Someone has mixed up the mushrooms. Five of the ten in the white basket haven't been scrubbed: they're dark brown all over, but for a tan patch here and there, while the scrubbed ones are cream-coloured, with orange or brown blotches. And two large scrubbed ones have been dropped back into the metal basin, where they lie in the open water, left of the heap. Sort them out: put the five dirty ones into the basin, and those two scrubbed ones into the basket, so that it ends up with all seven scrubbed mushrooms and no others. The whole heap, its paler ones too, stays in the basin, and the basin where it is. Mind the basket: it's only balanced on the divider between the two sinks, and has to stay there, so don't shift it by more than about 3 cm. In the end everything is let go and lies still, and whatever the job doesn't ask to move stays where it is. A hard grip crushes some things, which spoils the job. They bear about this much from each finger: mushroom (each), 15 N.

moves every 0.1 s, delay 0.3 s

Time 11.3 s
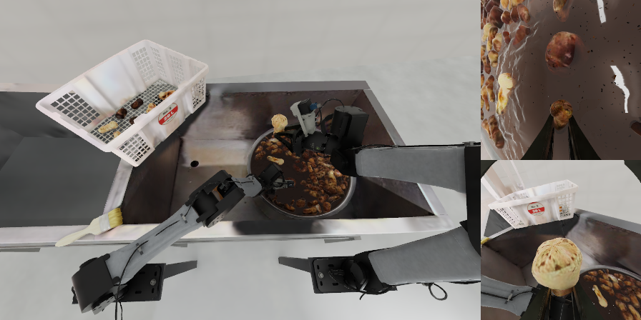C562 R531613337421535550559522577028 L546709332544582537501541409020

L504493509502499498510
L504493508
L504493508
L503494507
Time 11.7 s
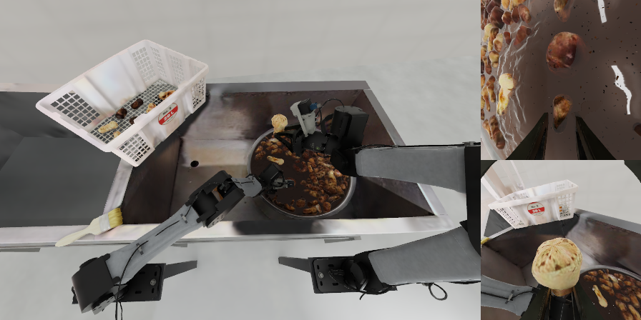C562 R531613337421535550559522577028 L546709332544581538501541409037

L502495506
L500498503
hold
hold
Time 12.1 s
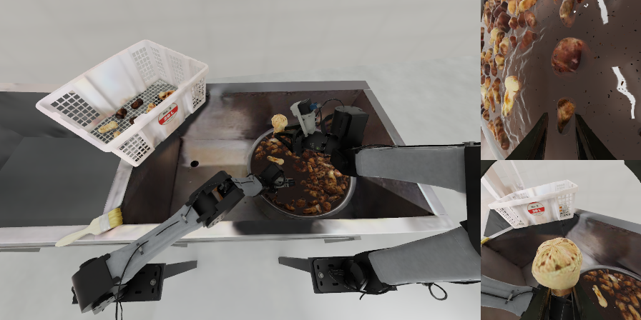C562 R531613337421535550559522578028 L547708333545580539502543410037

L499497499
L499493499
L495483496
L493473494
L495447497498498496506
L496430501498495490506
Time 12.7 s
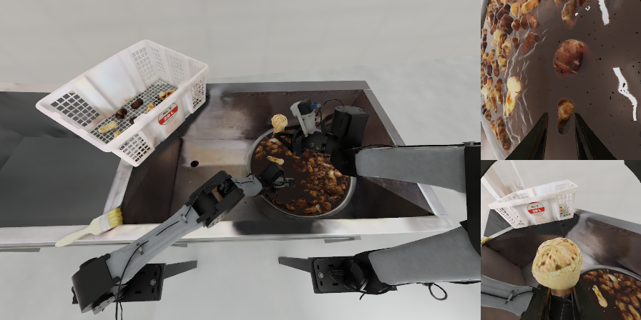C562 R531613337421535550559522578028 L547709333545580539502543410037

L493418504492488478509
L487416506485482468507
L478422502476479461510
L472430496471479459507
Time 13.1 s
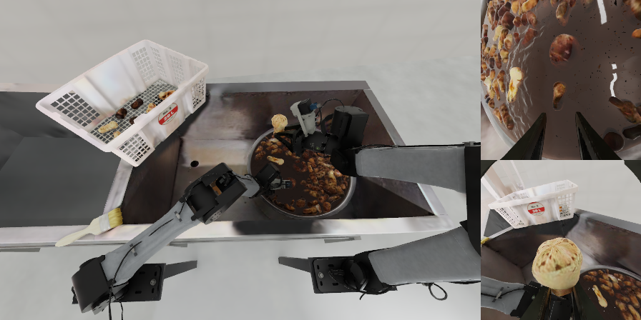C562 R531613337421535550559522578028 L542700329546580538505541409044

L471432490467483457509
L473429486466487455506
L475419486468493456509
L475412485470497457507
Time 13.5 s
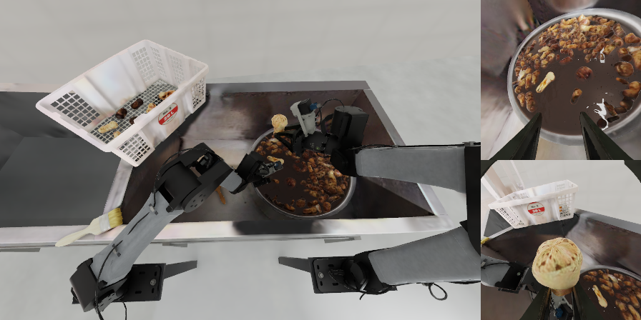C562 R531613337421535550559522578028 L534677333566563541537520409057

L478403484479502461500
L480400483485506465500
L485400485492507470500
L488401488496507474500
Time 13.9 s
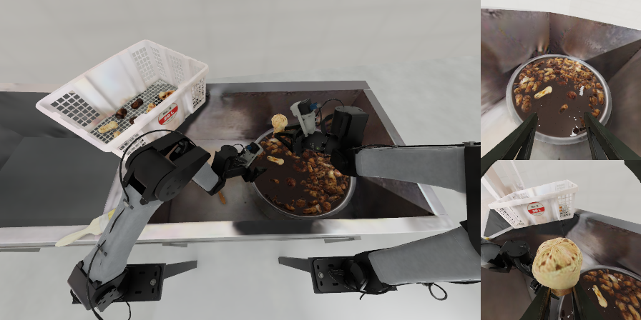C562 R531613337421535550559522578028 L524654333585536539548479415067

L494411494496505478500
L498420500495502480500
L499440502494501485500
L500453503495500489500
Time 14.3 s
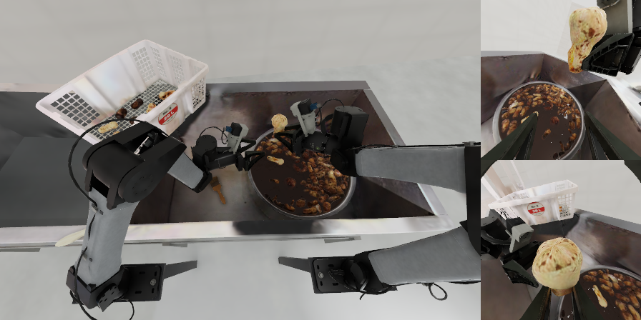C562 R531613337421535550559522578028 L520623332593507536536464414067

L500464503498500492500
L499470501500500494500
L499475500501500496500
L498476499502500496500
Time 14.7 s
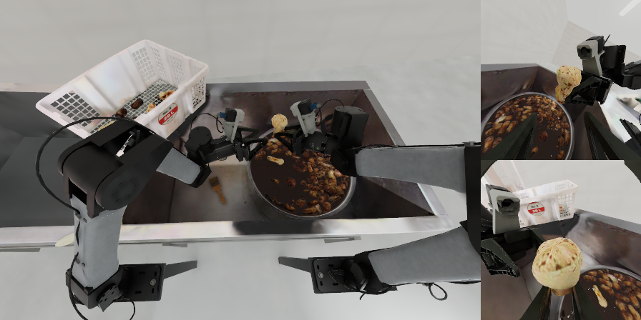C562 R531613337421535550559522578028 L520609333594496535530455416067

L498476499502500496500
L499476499502500497500
L499480499502500497500
L499490499
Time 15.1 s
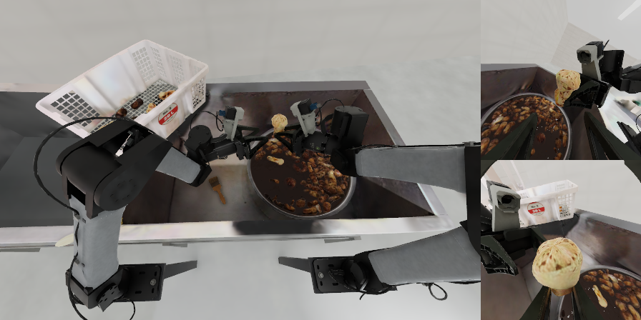C562 R531613337421535550559522578028 L520608333594495535529453417067

hold
L499503500
L499503500
L499503500
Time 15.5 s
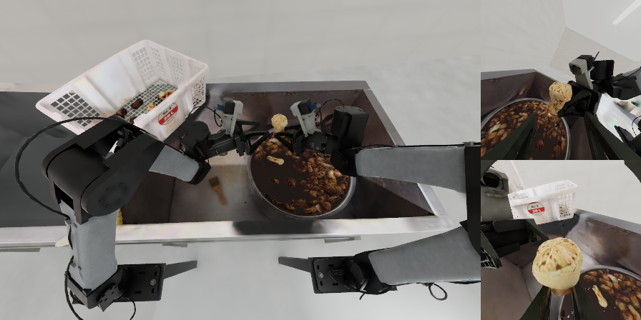C562 R531613337421535550559522578028 L520602333593491535527454415067

L499503500
L499503500
L499503500
L499503500
L499503500
L499503499
L503502501501500502500
L507501502502500503500
L517499507504500505500
L527492511507500506500
L533486512509501504495
L537487508509501502495
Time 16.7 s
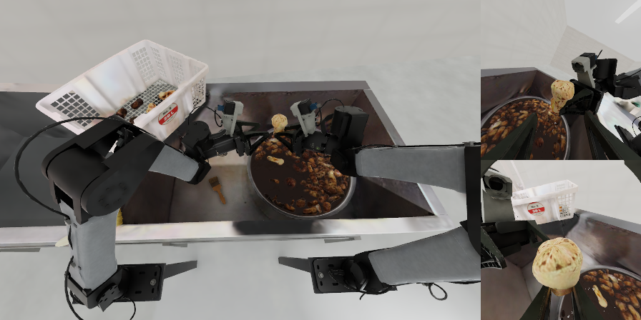C562 R531613337421535550559522578028 L520604334593494535528453417067

L533492506507501501495
L528502506503500501500
L521510505
L517511504
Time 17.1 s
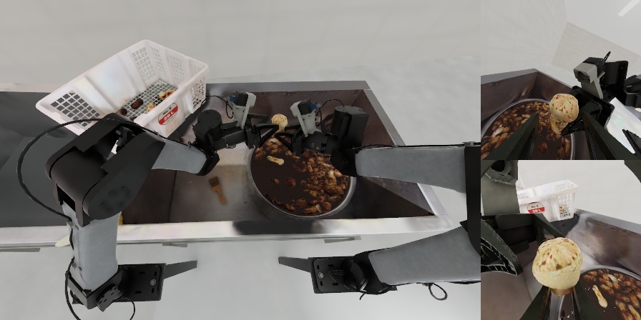C562 R531613337421535550559522578028 L528599338594495535530458414063

L514509501501501502495
L511508500501501501495
L510509499
L510510499
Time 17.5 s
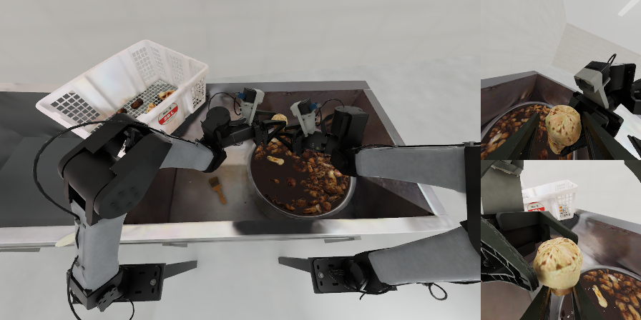C562 R531613337421535550559522578028 L532598340593495536531459414060

L510509498
L510507498
L508506498501502501495
L505503499501501501495
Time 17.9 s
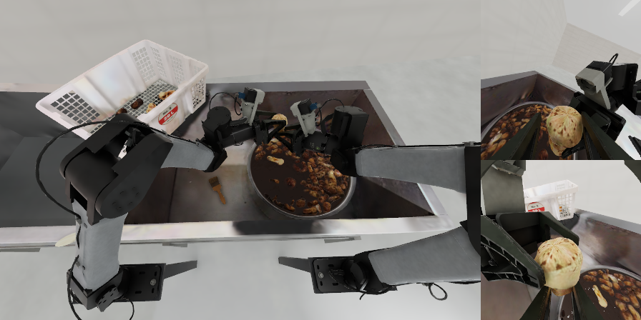C562 R531613337421535550559522578028 L533599340593495536531459414057

L502502500501500501495
hold
L501501500500500501495
L500501500500500500495
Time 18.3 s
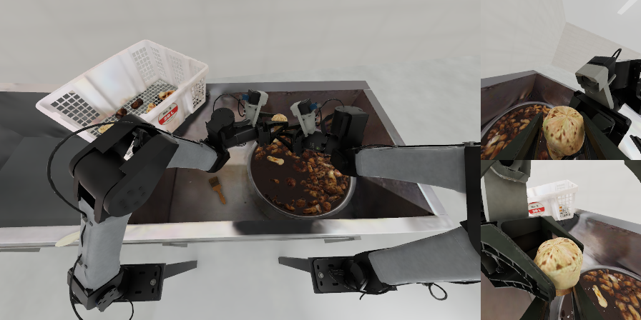C562 R531613337421535550559522578028 L535600340594495535530460413052

L500500500500500500495
hold
L499501501500500500495
L499500501500500500495
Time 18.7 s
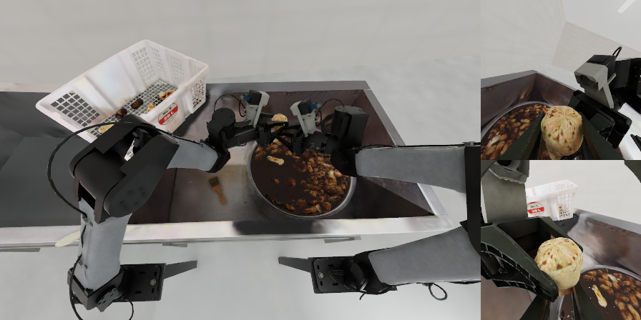C562 R531613337422536551560521577028 L535601340594496535530461413045

L499501501500500500495
L499501501500500500495
L499501501500500500495
L499500501500500500495
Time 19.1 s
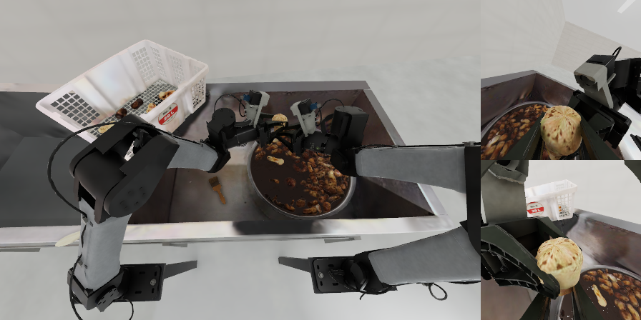C562 R531613337422536551560521577028 L535601340594496534530461413041

L499501501500500500509
hold
hold
hold
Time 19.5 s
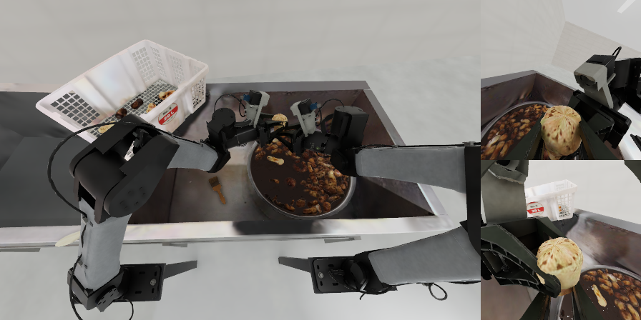C562 R531613337422536551560521577028 L535600340594496534530461413039

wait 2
R499499500500499501528
R499499500500499501528
R500500501500500500514
L501498499
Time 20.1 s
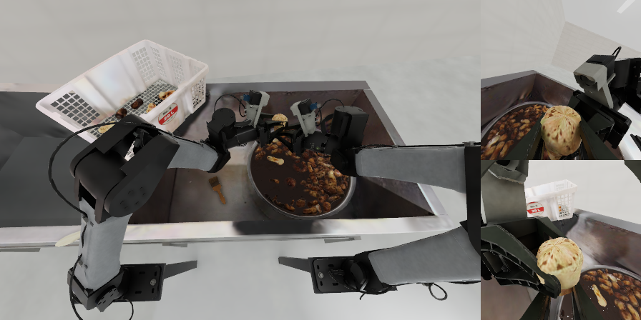C562 R531613337421536551560521577035 L536601340594496534530461413039

L501498499
L501498499
R504499499 L501498499
R507497496 L501498499
R516493489 L501498499
R524490484 L501498499
R535493482498503497500 L493495501499499502500
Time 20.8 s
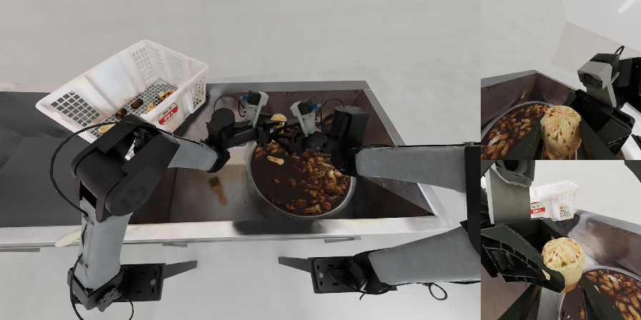C562 R531612337421535550559522578055 L535601340594496535531461413039

R540501480495504495500 L486493502497499505500
R542524495488509487500 L468482506496497510500
R541543512484512479500 L451465508498495513500
R537560528483512471500 L436449514501493514500
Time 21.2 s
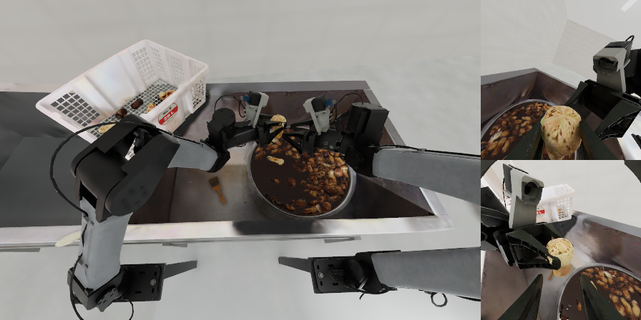C562 R539607334422536551561522576055 L535604340594500535532458415039

R538574536483512467500 L431445514503493515500
R529587533484505464500 L431452511502494516500
R520592528486498463500 L433458510502495517500
R510593523488489464505 L434453513505495517500
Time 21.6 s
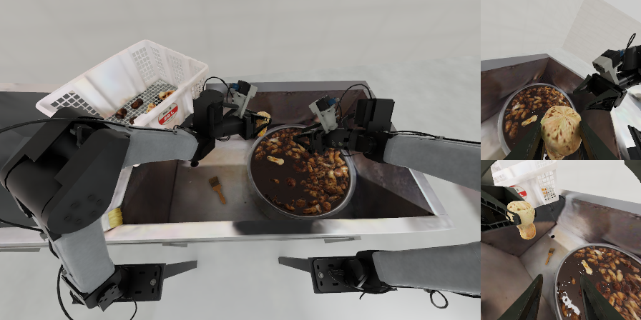C562 R550617338435557550571523566055 L520601344589524540546455424039

R509592520489483465505 L434446516508495517500
R509592518490479466500 L431442518509495518500
R509591517490477468500 L428444519509495520500
R508590514490476470500 L424447519510495523500
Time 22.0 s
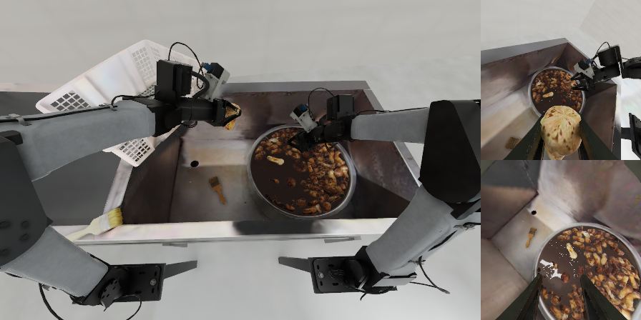C562 R554643349456581538574509567059 L497596346576550541563458434039

R508589512490475471500 L422450519510496525500
R509580507491476474500 L418459520509497526500
R509571503492478477500 L415472522506498528500
R510553498494483482500 L411494522501499528500
